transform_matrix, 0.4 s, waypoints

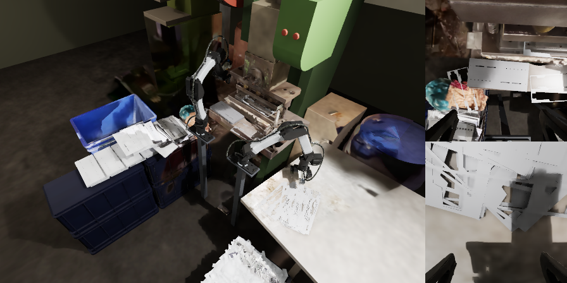R 280 -482 -130, -4 -6 -100, -53 84 -3, 93. L 276 247 318, 47 0 -88, 1 -100 1, 93. Camera -800 -731 1170, 49 50 -71, 71 -70 0
right matrix: -0.845 -0.534 -0.036 0.280 -0.532 0.845 -0.059 -0.482 0.062 -0.030 -0.998 -0.130; gripper: 0.093
left matrix: 0.880 0.013 0.474 0.276 0.015 -1.000 -0.001 0.247 0.474 0.008 -0.880 0.318; gripper: 0.093

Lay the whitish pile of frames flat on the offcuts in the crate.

right matrix: -0.857 -0.512 -0.064 0.272 -0.511 0.859 -0.030 -0.479 0.071 0.007 -0.997 -0.135
